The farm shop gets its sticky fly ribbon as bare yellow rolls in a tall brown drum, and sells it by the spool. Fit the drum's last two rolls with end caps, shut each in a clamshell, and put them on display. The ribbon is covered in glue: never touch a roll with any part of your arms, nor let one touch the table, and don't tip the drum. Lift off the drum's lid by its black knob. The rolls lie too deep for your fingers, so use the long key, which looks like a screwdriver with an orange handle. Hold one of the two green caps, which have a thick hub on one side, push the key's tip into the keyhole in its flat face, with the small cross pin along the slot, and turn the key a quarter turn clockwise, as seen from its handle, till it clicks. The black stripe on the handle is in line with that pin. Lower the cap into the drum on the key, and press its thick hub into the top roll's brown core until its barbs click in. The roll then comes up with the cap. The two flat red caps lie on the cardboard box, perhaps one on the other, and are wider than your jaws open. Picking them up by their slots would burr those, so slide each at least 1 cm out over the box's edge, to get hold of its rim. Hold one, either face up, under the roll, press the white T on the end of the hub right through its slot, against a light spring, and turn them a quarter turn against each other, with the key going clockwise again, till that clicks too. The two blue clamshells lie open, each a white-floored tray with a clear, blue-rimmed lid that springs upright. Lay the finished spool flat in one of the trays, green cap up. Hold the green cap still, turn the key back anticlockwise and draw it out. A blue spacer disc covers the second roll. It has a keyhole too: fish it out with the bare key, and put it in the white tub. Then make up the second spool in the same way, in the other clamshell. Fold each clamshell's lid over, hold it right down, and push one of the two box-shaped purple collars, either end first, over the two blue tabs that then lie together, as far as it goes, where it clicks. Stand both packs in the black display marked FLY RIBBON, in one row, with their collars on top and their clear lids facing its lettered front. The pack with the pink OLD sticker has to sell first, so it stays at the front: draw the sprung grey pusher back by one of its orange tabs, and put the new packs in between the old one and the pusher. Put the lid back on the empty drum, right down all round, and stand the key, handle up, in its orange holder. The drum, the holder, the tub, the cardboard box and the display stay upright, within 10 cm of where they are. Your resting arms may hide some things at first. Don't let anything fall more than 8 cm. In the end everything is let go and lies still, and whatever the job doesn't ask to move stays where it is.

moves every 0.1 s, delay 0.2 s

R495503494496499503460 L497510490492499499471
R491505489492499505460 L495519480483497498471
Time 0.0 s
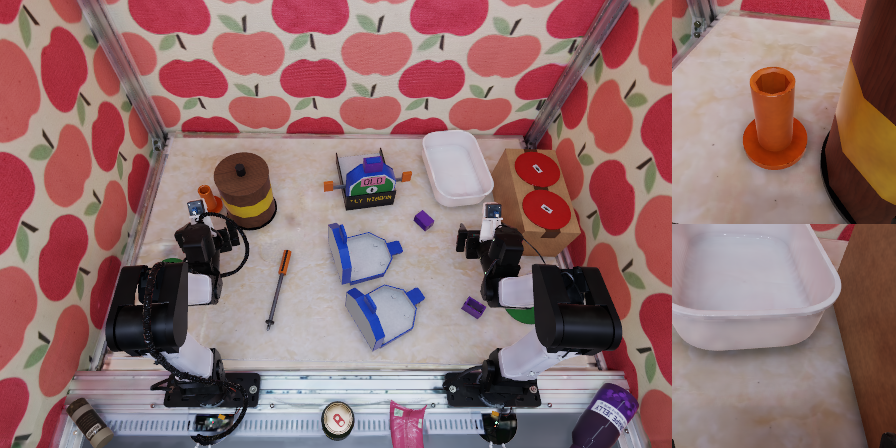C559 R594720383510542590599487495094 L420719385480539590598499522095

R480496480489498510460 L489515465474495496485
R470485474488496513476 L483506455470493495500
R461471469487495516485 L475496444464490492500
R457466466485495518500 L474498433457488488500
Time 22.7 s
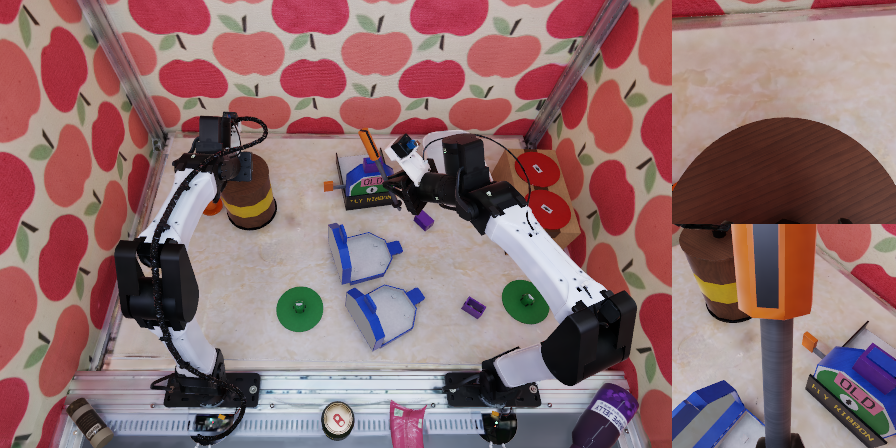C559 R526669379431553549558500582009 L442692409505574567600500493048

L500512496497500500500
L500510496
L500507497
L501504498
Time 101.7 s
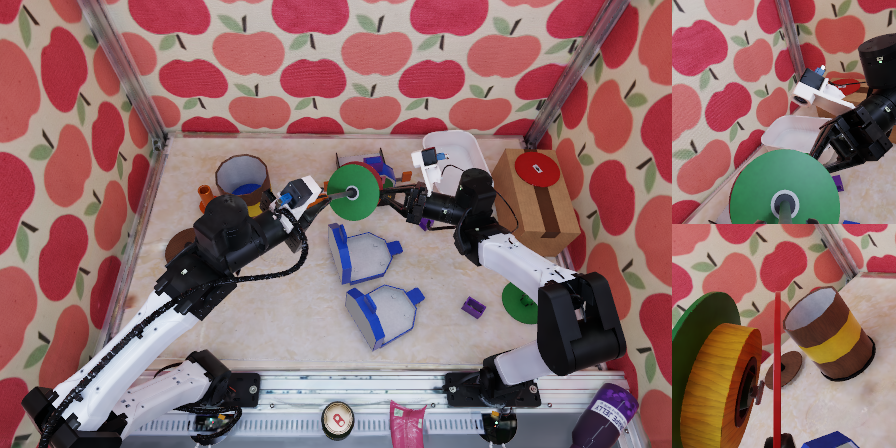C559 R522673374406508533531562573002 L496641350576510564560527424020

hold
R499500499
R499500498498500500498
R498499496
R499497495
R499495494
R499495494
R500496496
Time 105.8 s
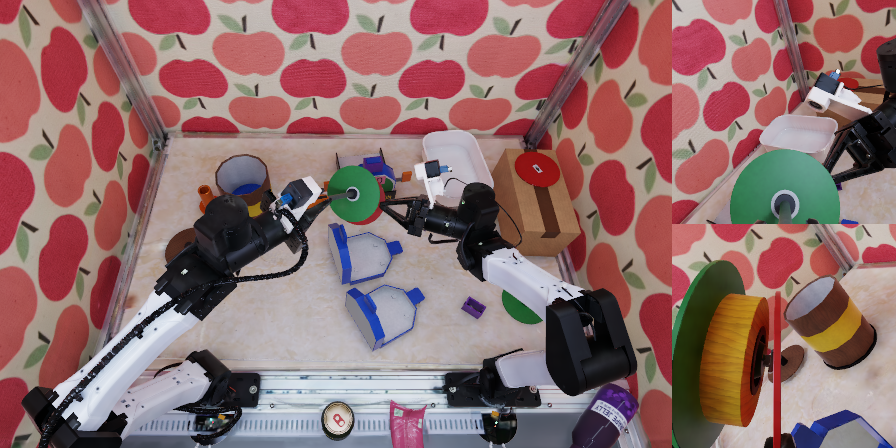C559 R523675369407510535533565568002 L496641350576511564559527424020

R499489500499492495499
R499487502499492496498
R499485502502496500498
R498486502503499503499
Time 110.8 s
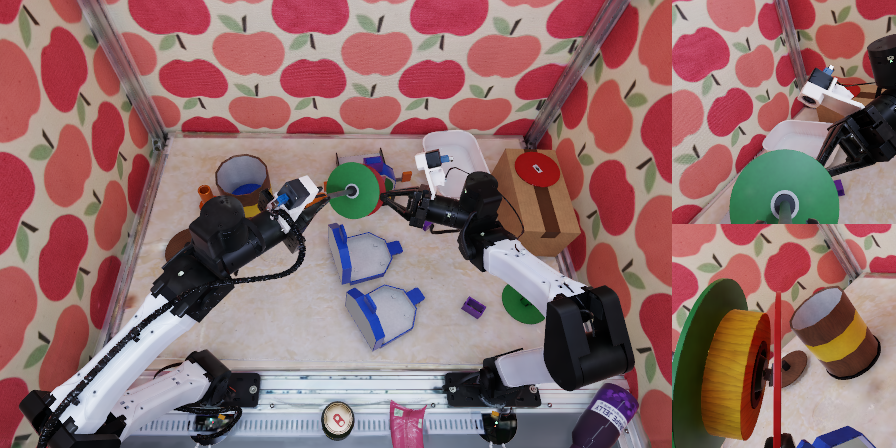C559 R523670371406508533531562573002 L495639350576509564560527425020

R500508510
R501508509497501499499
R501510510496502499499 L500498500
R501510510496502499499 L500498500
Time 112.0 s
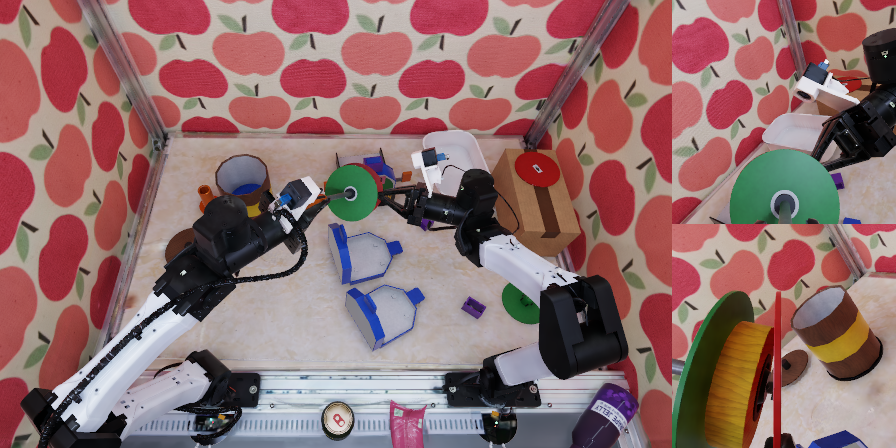C559 R522671373405507531529561574002 L495641350576511564560527425020

R503506504497503499499 L500496499
R502506504497503499499 L500497499
R502506503498502499499 L500497499
R501505502498502499499 L500496499
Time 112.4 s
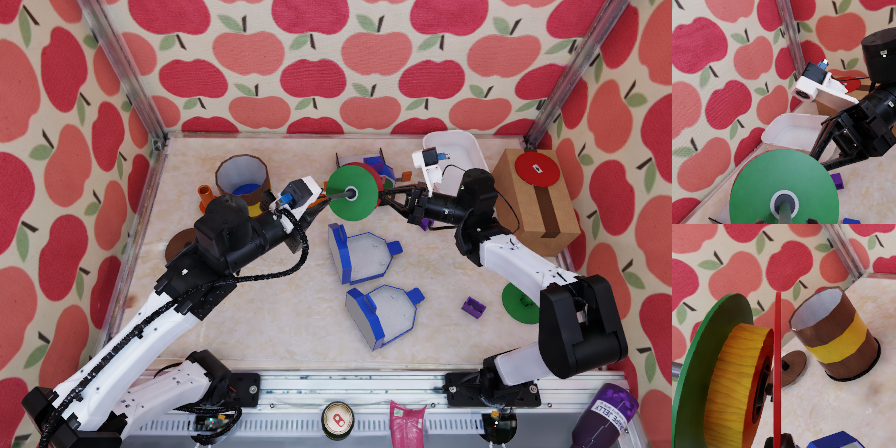C559 R523671373405507532529561574002 L496641351576511564560527424020

R501505502 L499496500
R501505501 L499496500
R501505501 L499496500
R501505501 L498495500
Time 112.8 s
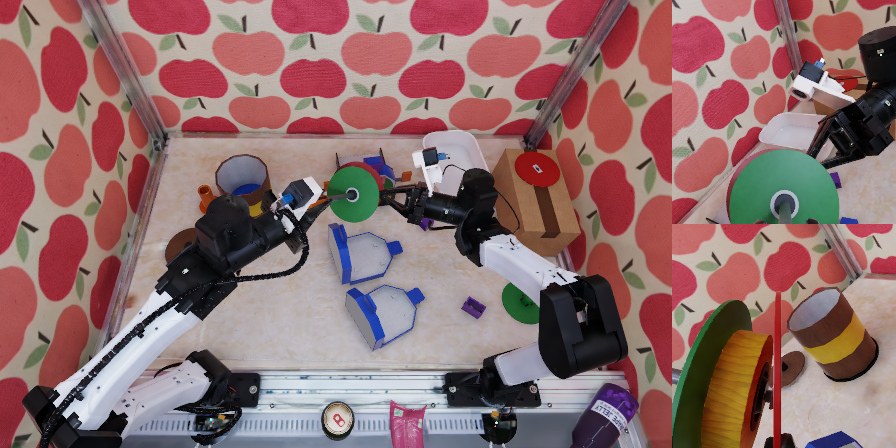C559 R523672373406508532530561573002 L496642350577512563559527424020

R501505501 L498495500
R501504501 L498495500
R501504500 L498495500
R500504500 L499493500
R500504499 L499492500502499498490
R500504499 L499492500502499498490
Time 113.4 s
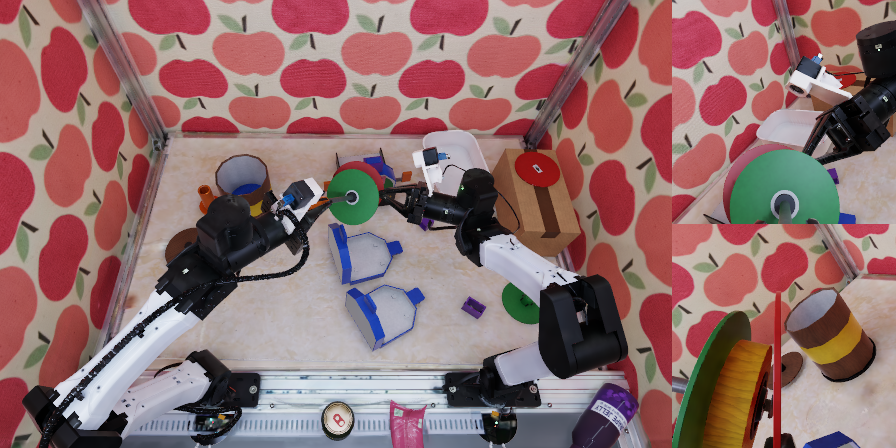C559 R523672374406508533531561573002 L496643350577513563559526423020

R500503499 L499492500502499498490
R500503499 L499492500502499498490
R500503500 L499492499
R500502500 L500492499
L500492499
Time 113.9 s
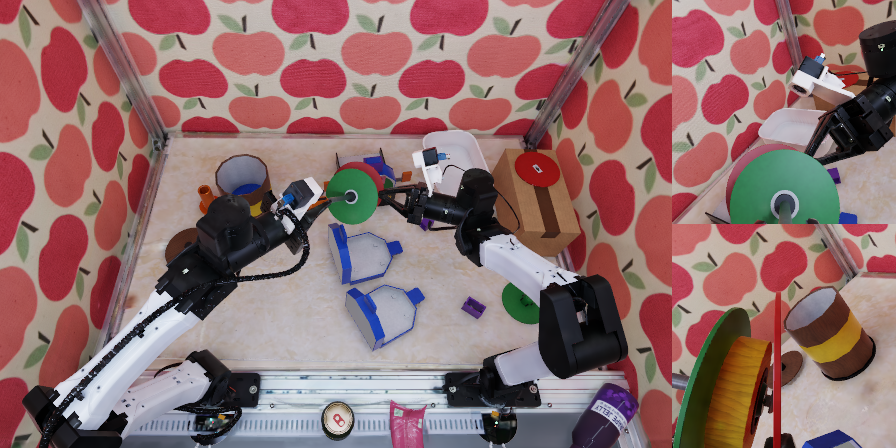C559 R523672374406508533531562572002 L496643351576513564559526424020

L499492499
L499493499
L500494499
L500495499
L500496499
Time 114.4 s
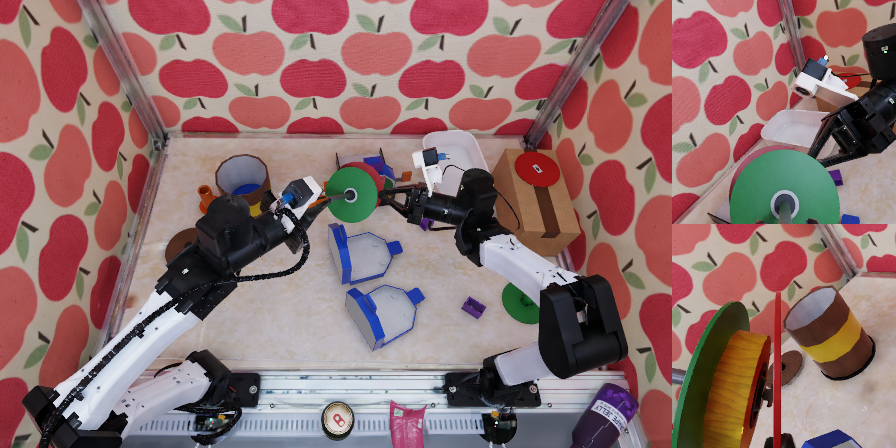C559 R523672374406508533531562572002 L495642351575512564560526425020

L500497499
L500498499
hold
R500500499499499500499
R501499499
R501496499
R500493499
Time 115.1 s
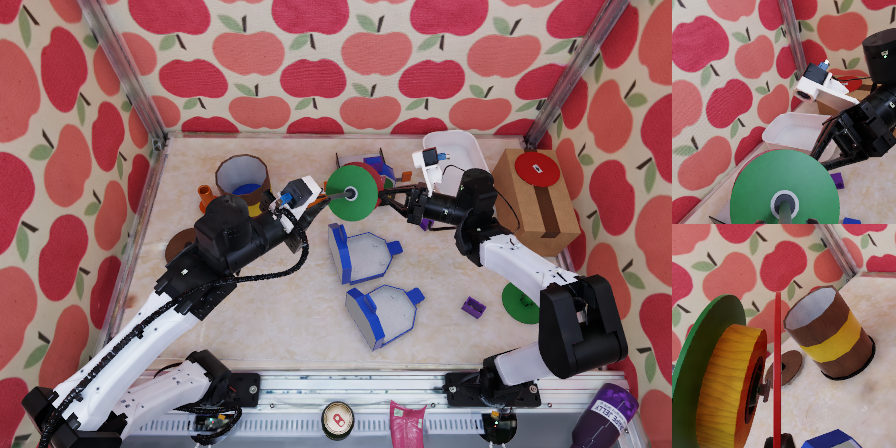C559 R523672374406509533531562572002 L495641351576511565560526425020

R499492498
R499489498
R498487498503499502499
R498486498503499502499
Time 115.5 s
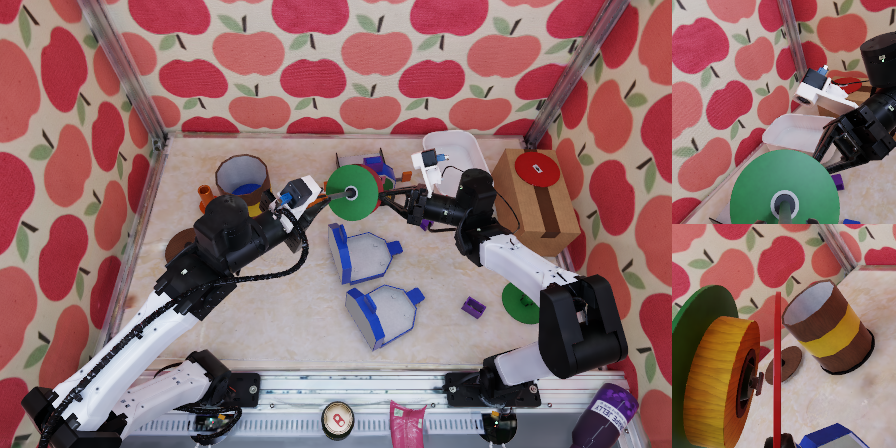C559 R523674374406510533532563571002 L495641351576511564560527425020

R498486498504499502499
R497486498504500502499
R497487498504500502498
R496487498504500502499
R496488497504499502499
R495488497504499502499
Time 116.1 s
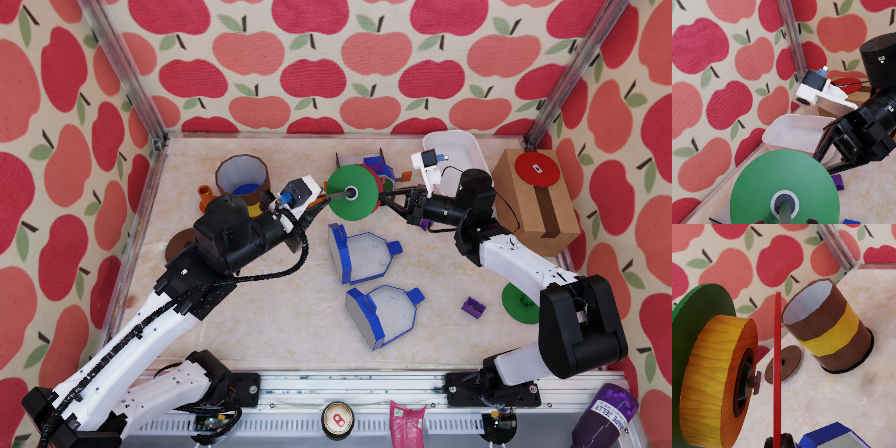C559 R523674374406511533532564570002 L495641351576511564560527425020

R495489497503499502499
R495490497503499502499
R497490497503499502499
R499489498503499502499
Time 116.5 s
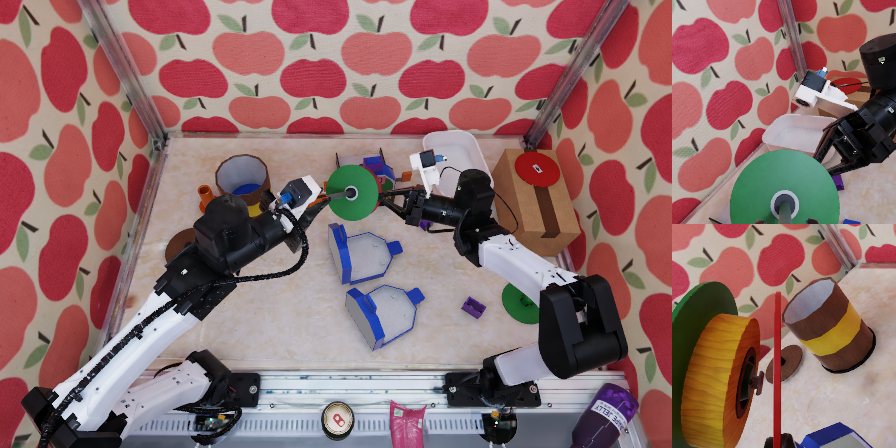C559 R522674373406511533532564570002 L496641351576511564560527425020

R500488498503499502498
R501487498503499502499
R502486498503499502499
R502486498503499502499
R502484498503499502498
R504483499503499502498
R503484498504499502498
R502484498504500502499
R500486496504499502499
R499487495503499502499
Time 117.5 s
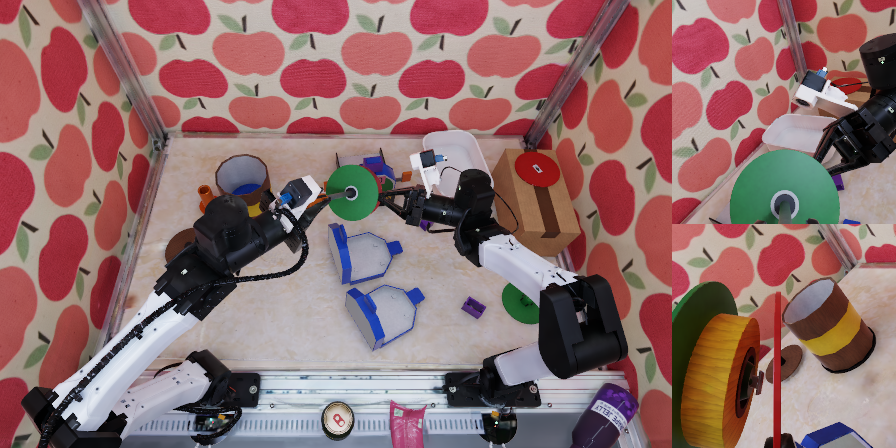C559 R522674373406511533532564570002 L496641351576511564560527425020

R499487495503499502499
R500487495503499502498
R501487496503499502498
R501487496503499502499
R500487496503499502498
R500487495503499502499
R500488496503499502499
R500491497503499501499
R500495498
R499497499
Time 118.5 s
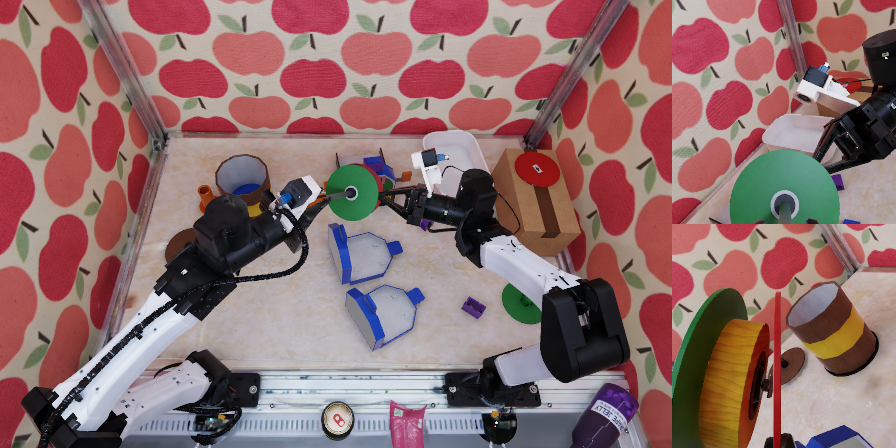C559 R522672372406509533531563571002 L495641351576511564560527425020

R500498500
R500498500
R500498500
R499498499
R499498499
R499498500
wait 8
R501498500501501501499
R501498499501502502498
R502499498500503502498
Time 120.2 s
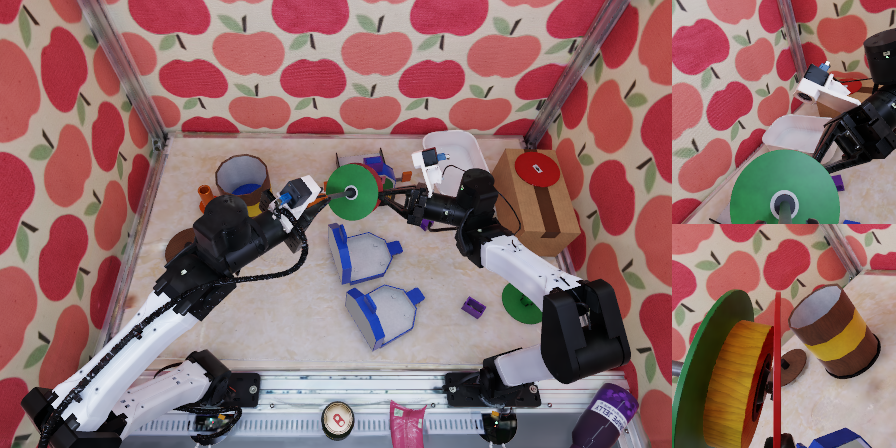C559 R522671372406509532530562572002 L495641351576511564560527425020

R503501497500504502499 L500503501
R503506496498504501498 L501504501
R503509494497504501499 L501504502
R503509494496502499498 L500504502
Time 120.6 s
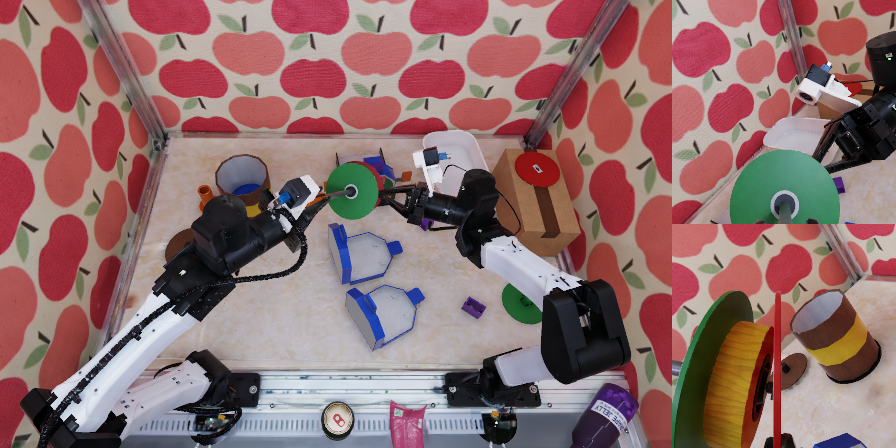C559 R522670372406507533530561573002 L495640350576510565561527425020

R502509494494501498498 L500504502
R502508494493500497499 L501504502
R502507494492500496498 L501504501
R502504496493500496498 L501503501
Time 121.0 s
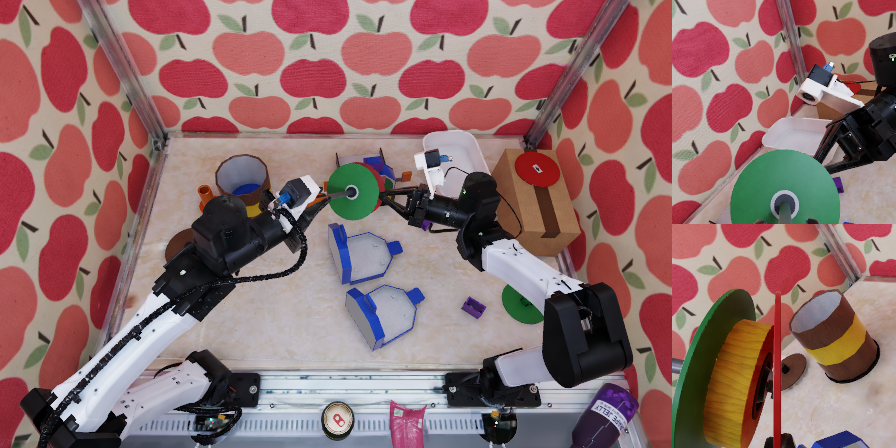C559 R523670371406507534531561573002 L495640350576510564560526425020

R502501498493500496498
R501500498495502498499
R500498498496504500498
R499499496497504500498
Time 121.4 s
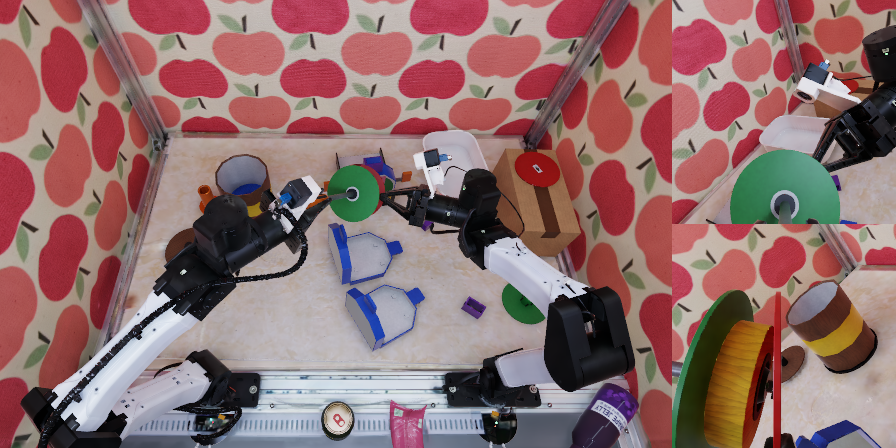C559 R523671371406511534533564570002 L496640350576511564560526424020

R498500494497505501499 L500502501
R497503494496503500498 L499503501
R497505493496502500498 L499505501
R498506493496501500499 L500505501
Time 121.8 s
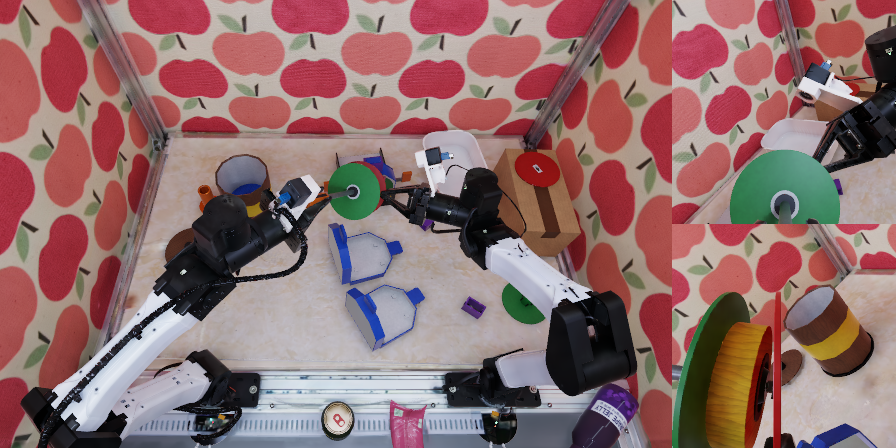C559 R524669371408511536535563569002 L496639350576509564560526424020

R498506493496501500498 L500505500
R498506493496500500499 L500505500
R498506493497500500499 L500505500
R498506494497500500498 L500505500
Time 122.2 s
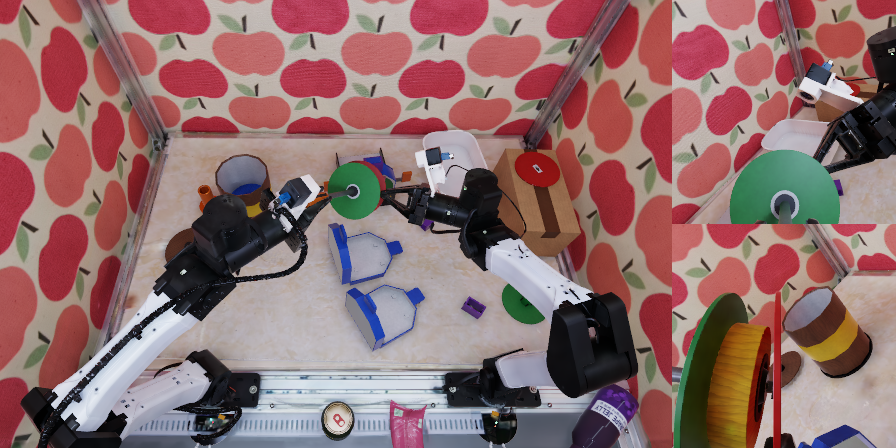C559 R523669371408511537536564568002 L496639350576509564560526425020

R498505495 L500504500
R498502496 L500503501
R498501497
R499500497
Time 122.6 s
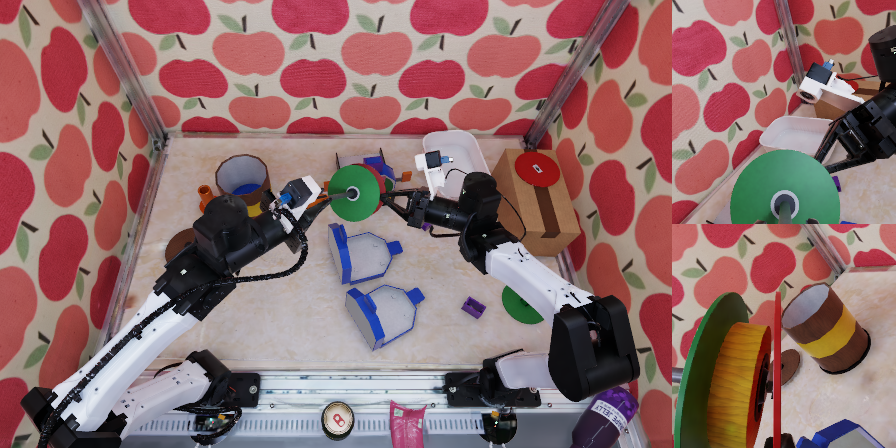C559 R523670371409512539537565566002 L496640350576511564560526424020

R499499497
R499499498
R499498498
R498498498
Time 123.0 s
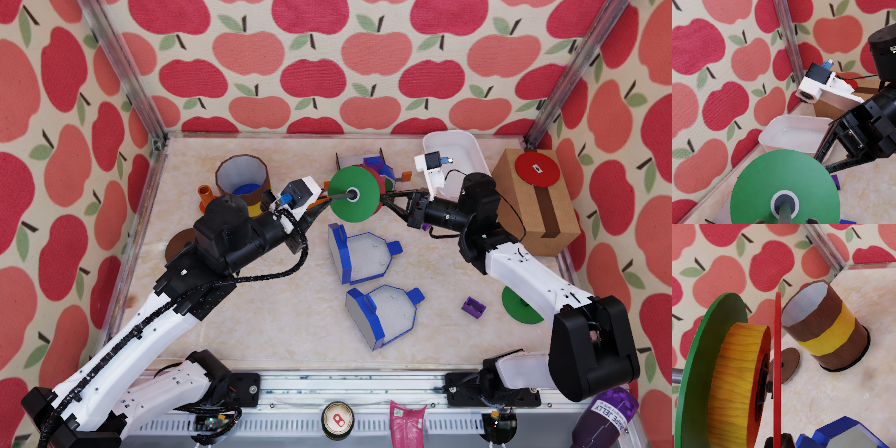C559 R523671370409513539537566565002 L496641350577511563559526424020

R499498498
R499498498
R499498498
R499498498
R499498498
R498500498501496500499
R497502498501494499499
R496503499500492498499
R496503500500491497499
R496502501499490497499
R496502500498490497499 L500497500
R497500501498492498499 L500497500
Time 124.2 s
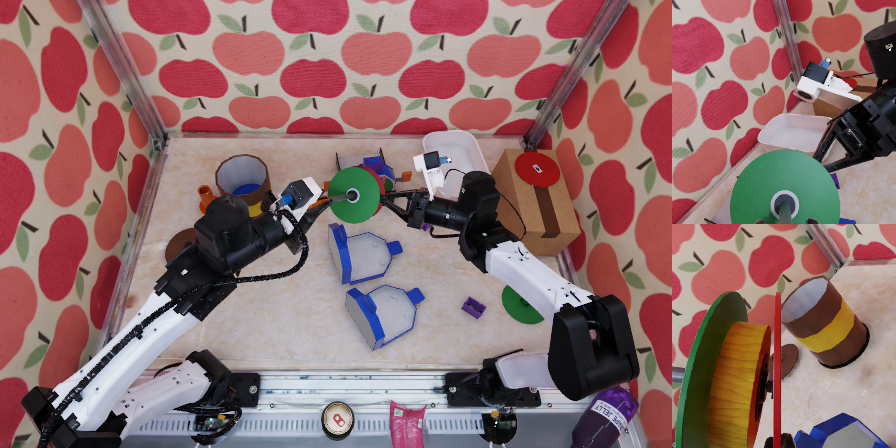C559 R523671370408515537537565566002 L496641350577511563559526424020

R497498503498493498499 L500497500
R498496503500497501499 L500497500
R499494503502500504499 L500497500
R499497499503501505499 L500498500
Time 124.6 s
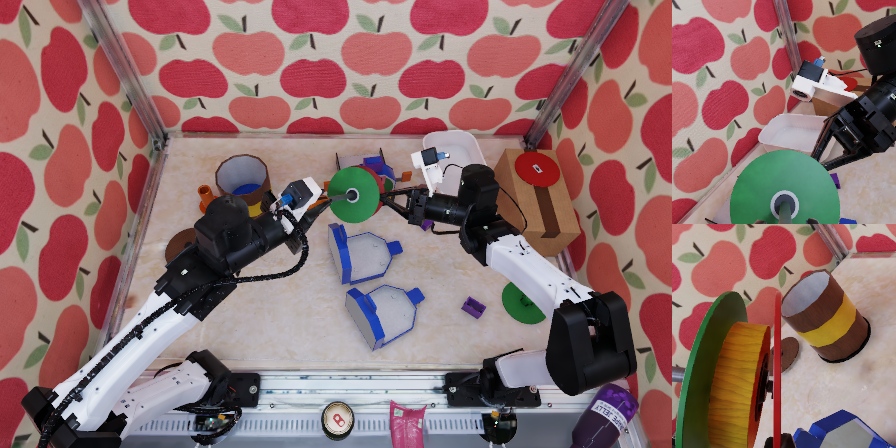C559 R523671371408517534537565567002 L496641350576511563559526424020

R500499497503502505499
R500500495503502504499
R499498496502502503499 L499498499
R498497498502501502499 L499497499
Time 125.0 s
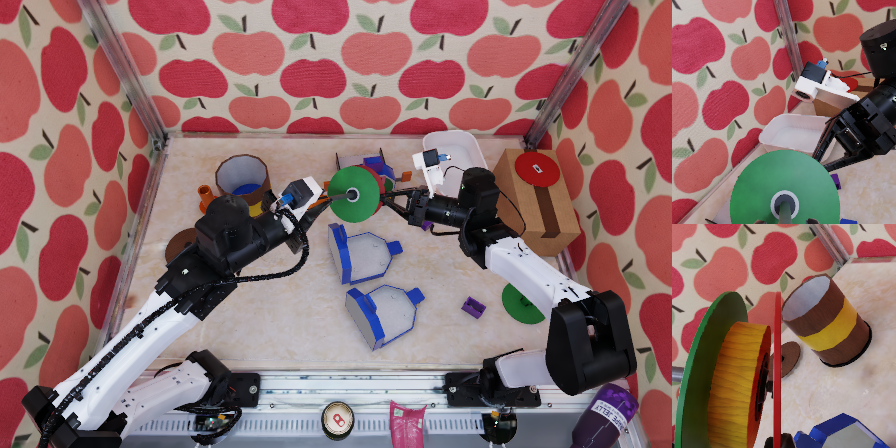C559 R523672371408514536536565567002 L496641350577511563559526424020

R497497499 L499497499
R497496499 L499497499
R497496499 L499497500
R497497499 L499497499
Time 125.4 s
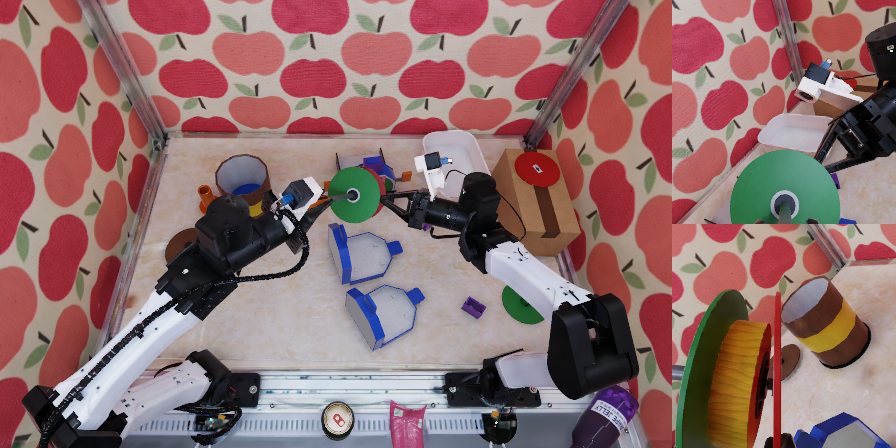C559 R524672370408513537536566566002 L496641350577511563559526424020

R498497499 L499498499
R499497499
R499498499
hold
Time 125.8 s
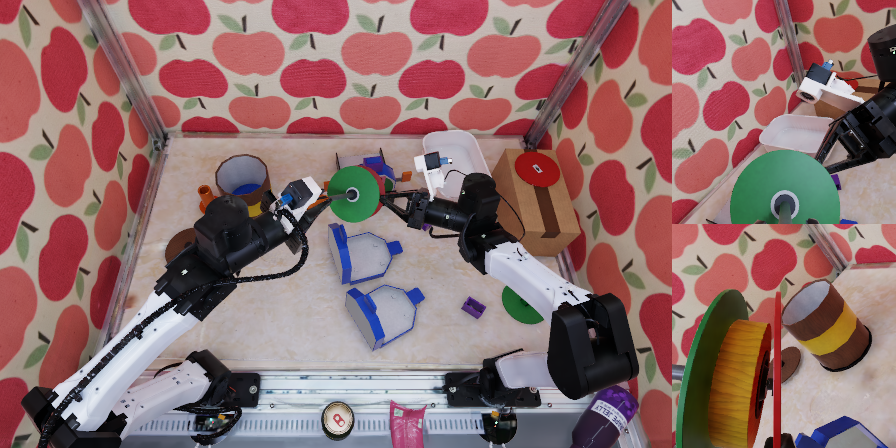C559 R523671370408512537536565567002 L496641350576511564559526424020

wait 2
R499501498499497499499
R499503497498496498499
R499501499498496497499
R499499500498495497499
R500497501499498499499
R501496502501500502499
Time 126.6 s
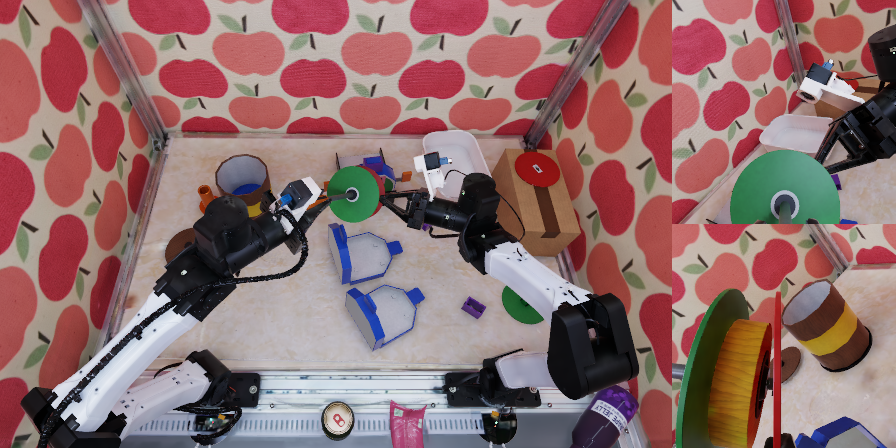C559 R523671370408513537536565567002 L496641350576511564560526424020

R502496501502501503499
R502496500503503504499
R502499499502503504499
R502500498502504504499
